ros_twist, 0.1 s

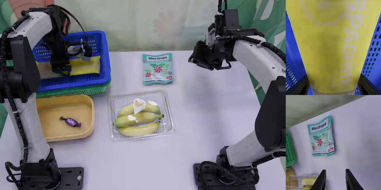R 364 -210 148, 42 33 -85, -15 -90 -41, 32. L 415 276 69, 0 2 -100, -99 -12 0, 80. Camera -128 -9 768, 50 -2 -87, -3 -100 0

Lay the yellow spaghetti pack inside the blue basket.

right_twist: {linear: {x: 0.000, y: 0.000, z: 0.000}, angular: {x: 0.00, y: 0.00, z: 0.00}}
right_gripper: {position: 0.032}
left_twist: {linear: {x: 0.002, y: 0.000, z: -0.025}, angular: {x: 0.00, y: 0.00, z: 0.00}}
left_gripper: {position: 0.066}
